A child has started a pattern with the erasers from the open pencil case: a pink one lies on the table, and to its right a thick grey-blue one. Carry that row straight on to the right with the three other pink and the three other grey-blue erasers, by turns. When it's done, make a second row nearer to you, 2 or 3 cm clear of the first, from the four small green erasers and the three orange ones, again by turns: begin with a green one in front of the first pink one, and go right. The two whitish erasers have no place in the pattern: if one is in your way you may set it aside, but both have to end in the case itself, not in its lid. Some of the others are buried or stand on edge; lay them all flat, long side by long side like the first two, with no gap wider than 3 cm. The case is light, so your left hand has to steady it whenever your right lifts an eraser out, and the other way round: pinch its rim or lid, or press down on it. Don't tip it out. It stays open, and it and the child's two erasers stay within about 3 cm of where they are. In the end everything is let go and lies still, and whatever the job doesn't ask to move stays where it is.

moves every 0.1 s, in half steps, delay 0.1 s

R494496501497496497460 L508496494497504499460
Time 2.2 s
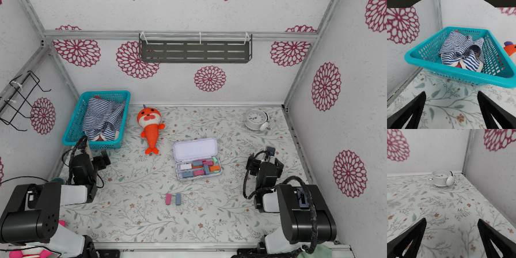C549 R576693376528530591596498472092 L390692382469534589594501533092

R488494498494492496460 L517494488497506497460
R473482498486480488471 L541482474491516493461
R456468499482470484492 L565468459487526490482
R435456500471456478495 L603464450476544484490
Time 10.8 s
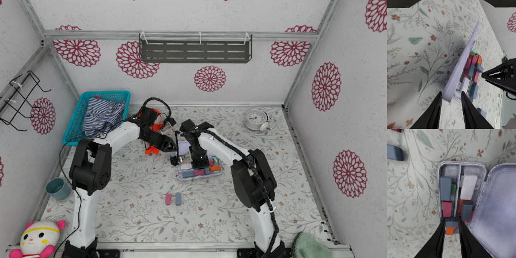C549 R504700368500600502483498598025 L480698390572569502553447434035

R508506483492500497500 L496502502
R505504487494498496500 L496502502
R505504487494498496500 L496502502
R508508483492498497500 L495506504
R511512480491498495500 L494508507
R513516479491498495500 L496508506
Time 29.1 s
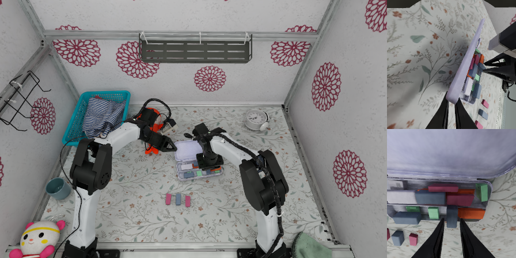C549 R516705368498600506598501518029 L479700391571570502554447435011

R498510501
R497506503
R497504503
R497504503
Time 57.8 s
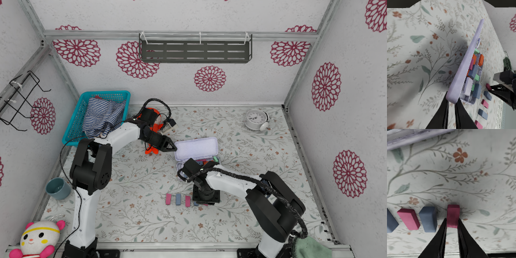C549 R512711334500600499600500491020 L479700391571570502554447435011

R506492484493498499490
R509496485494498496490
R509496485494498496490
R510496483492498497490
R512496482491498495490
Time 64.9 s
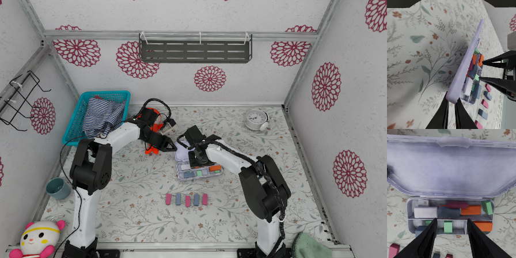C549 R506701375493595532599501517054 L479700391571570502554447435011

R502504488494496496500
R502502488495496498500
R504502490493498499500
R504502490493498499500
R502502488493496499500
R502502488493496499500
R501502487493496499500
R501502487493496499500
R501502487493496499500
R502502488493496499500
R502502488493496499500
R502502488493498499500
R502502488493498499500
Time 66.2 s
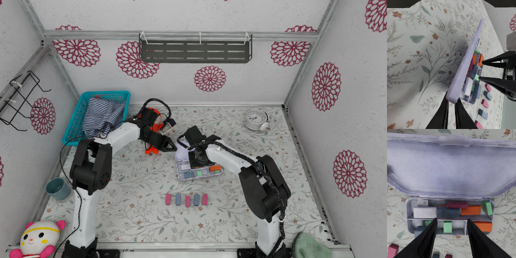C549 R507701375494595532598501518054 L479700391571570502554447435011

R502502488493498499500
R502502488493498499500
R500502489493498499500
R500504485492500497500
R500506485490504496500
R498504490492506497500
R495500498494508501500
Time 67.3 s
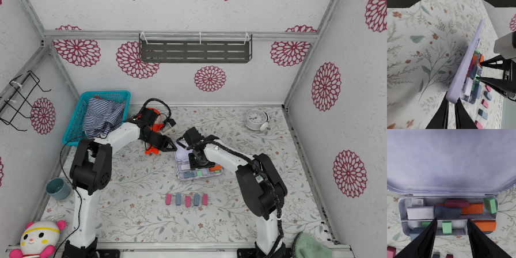C549 R507704373496596527599500514054 L479700391571570502554447435011

R485504515504506505500
R489508515503506503500
R493510514503504503500
R494510511
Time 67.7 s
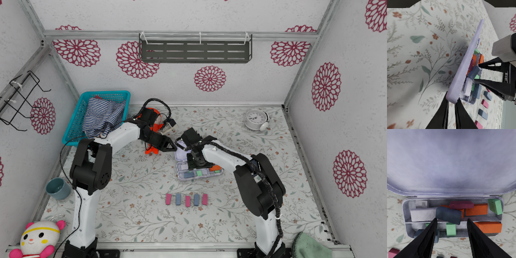C549 R504705374495596528599501513054 L479700391571570502554447435011

R498508510
R501508506
R501508506
R502506506
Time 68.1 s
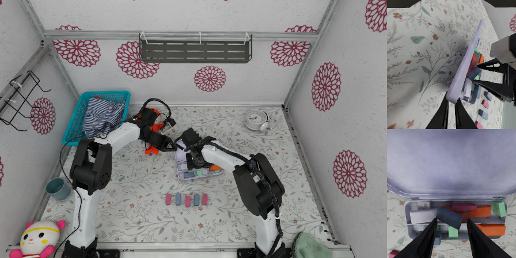C549 R504705374494596529599502513054 L480700391572570502554447435011

R502506506
R502506506
R502506506
R502506506
R502506506
R504504505
R505504502
R507502501
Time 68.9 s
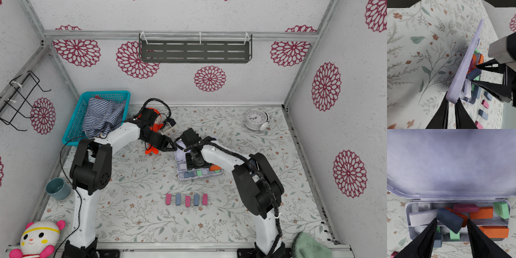C549 R503706375493595529599503513054 L480700391572570502554447435011

R507502501
R507500501
R509500501
R509500501
R509500501
R507492501
R506484504503502497500
R509480505
R509474507
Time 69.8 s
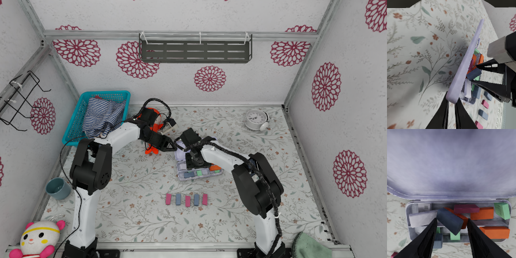C549 R503706375494595529599503512054 L480700391572570502554447435011

R511472506
R511472506
R509472505503500501510
R508470503503500501510
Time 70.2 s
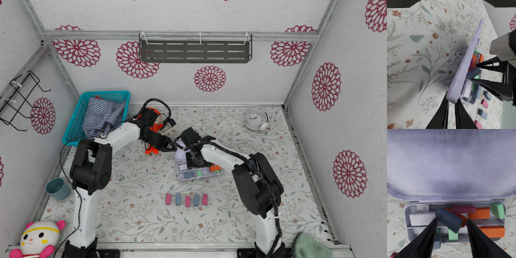C549 R504705375495595530599501511058 L479700390571570502554446435011

R505470502501500502506
R502468499
R501472497
R498478496501498502500
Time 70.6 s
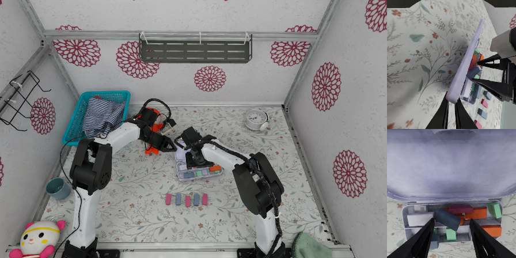C549 R505705375496596529599501511064 L479700390571570502554446436011

R499478498
R499478498
R499478498
R499478498
R498478496
R498478496
R499480498
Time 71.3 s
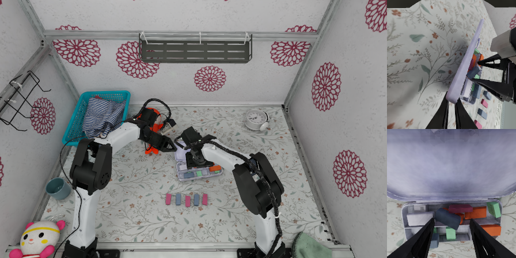C549 R505705375497596529599500511064 L479700390571570502554446436011

R497480499
R497480499
R497480499
R497480499
R497480499
R497480499
R496480502
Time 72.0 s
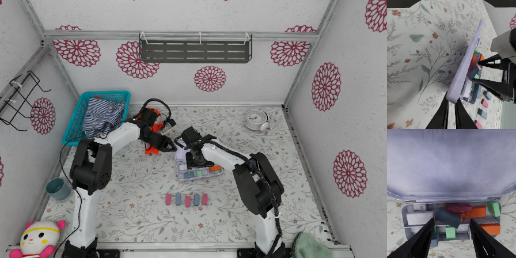C549 R506705374497596528599500511064 L479700390571570502554446435011

R495482504
R493484505
R493486505
R493486505
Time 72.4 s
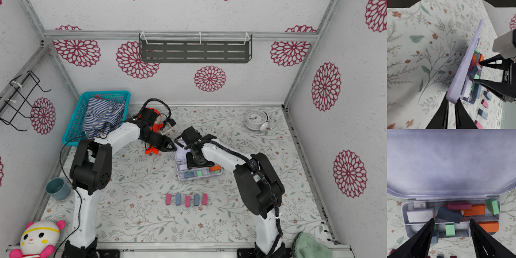C549 R506704374497596528599500511064 L480700390572570502554447435011

R493486505
R493486505
R493486505
R493486505
R493488505
R495492504
R495498504
R495500504
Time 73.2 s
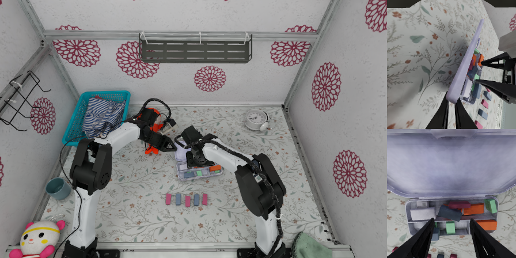C549 R505702374496596529599501511064 L480700390572570502554447435011

R495500504
R492504501500514500500
R487506499500528500500
R488510498500540500500
R496522495497546497500
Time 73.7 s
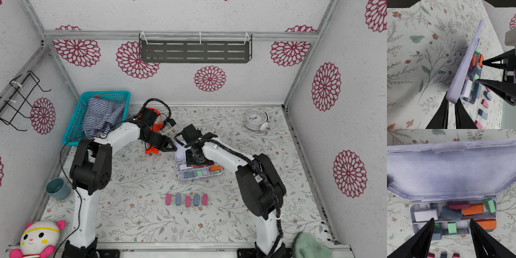C549 R504699376496595532600503502064 L480700390572570502554447435011

R500536489493540494500
R505546491492534492500
R509554490492522491500
R509554490493514490500
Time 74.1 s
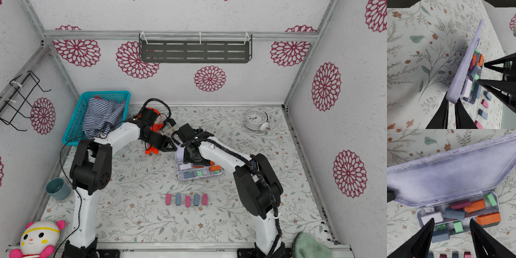C549 R503700376500595532599505487064 L480700390572570502554447435011

R507550491494508492500
R505550491494506492500
R507556491494504492500
R509550492494504492500
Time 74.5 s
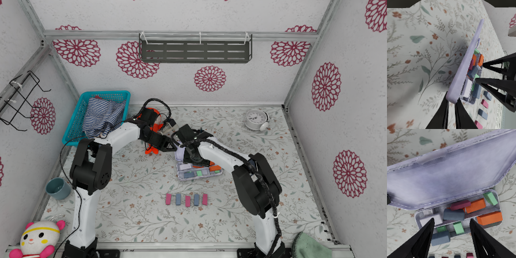C549 R503700376500595532599505484064 L480700390572570502554447435011

R512544493494504492500
R511544491493504490500
R511544489493504490500
R508544488492504491500
R508544488492504491500
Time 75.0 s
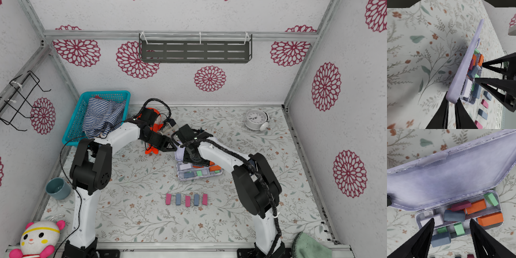C549 R503700377500594533599505484064 L480700390572570502554447435011

R508544488492502491500
R508544488492502491500
R508544488492502491500
R507544486492502491500
R507544486492502491500
R507544486492502491500
R508544488492502491500
R508544488492502491500
R508540488492502492500
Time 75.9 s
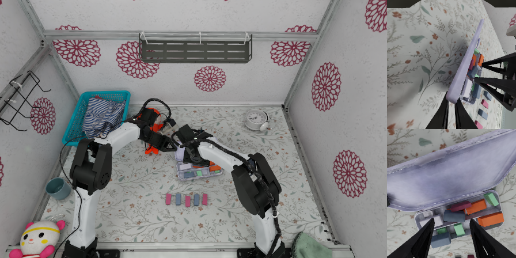C549 R503702376501595532598504483064 L480700390572570502554447435011

R509534490495502493500
R509532490495502493500
R509532490495502493500
R507530491495502493500
R507530491495502493500
R507530491495502493500
R509530490495502493500
R509530490495502493500
R509530492495502493500
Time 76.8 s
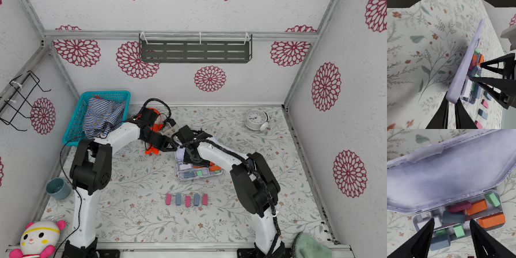C549 R504703376502595532598504483064 L480700390572570502554447435011

R508526492496502495500
R506526493496502495500
R506524493496500495500
R506524493496500495500
R510536487494500492500
R512548482492500491500
R513548484491500489500
R511544485492500491500
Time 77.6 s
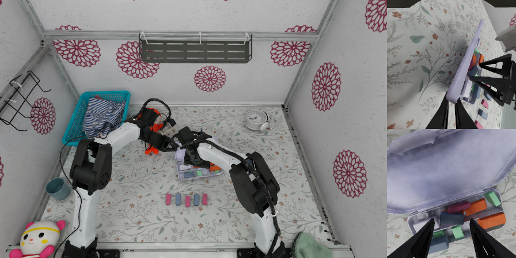C549 R505705375504595530598501482064 L480700390572570502554447435011

R508536488494500492500
R508528488495500493500
R506526489495500493500
R502510495499500498500
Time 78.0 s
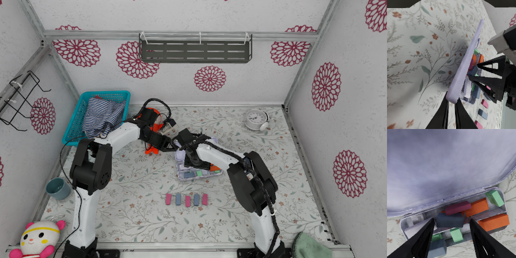C549 R505707375505595530598500482064 L480700390572570502554447435011

R496494502503500501500
R496494502
R496496502
R498496501
R498496501
R496496502
R496496502
R496496502
R498496501
R498496501
R498496501
R498496501
R498496501
R498496501
R498496501
R498496501
R498496501
R498496501
R498496501
R498496501
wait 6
R500496500501500502470
R500496500500500500470
R500496500500500500482
R500498500500500500492
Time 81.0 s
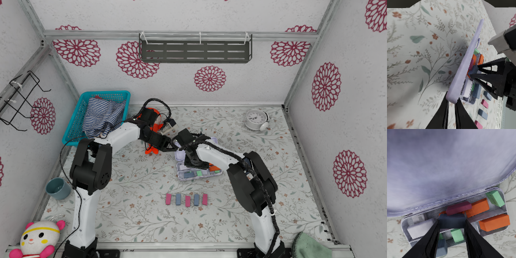C549 R505707375505595530598500482042 L480700390572570502554447435011

R500498500500500500492
R500498500500500500492
R496478502502500504490
R493458505504500505490
R494438501504498505490
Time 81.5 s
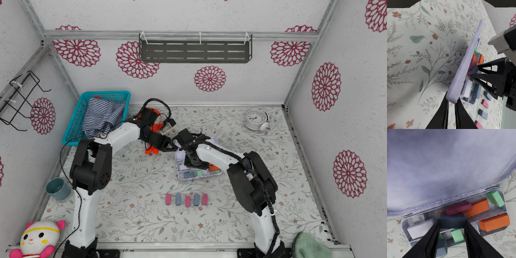C549 R505706375505595530598501482042 L480700390572570502554447435011

R497422497504496505490
R509428470500474500490
R522444445496452495490
R532474423492428492490
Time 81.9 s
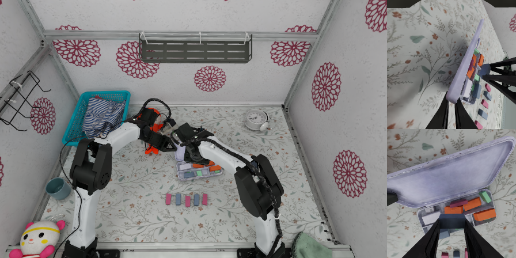C549 R504693374500594535599504489042 L480700390572570502554447435011

R536506411487414490490
R529520416488406492490
R521520428492402497490
R519514433494400502490
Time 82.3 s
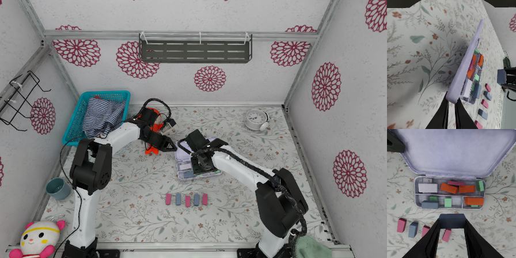C549 R511693360492596528595499530042 L480700390572570502554447435011

R516508435497398503490
R512508432496398506490
R512510427496396506490
R513514423495396509490
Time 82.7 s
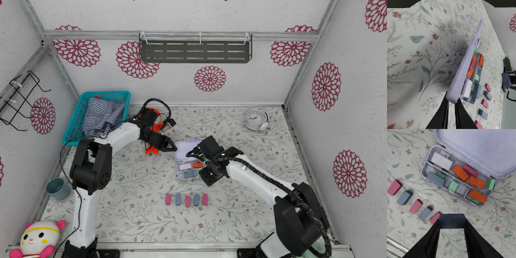C549 R515692351480595522573499569042 L480700390572570502554447435011

R514514416493396509490
R510526417493400509490
R509538420495402509490
R509558433494420507490
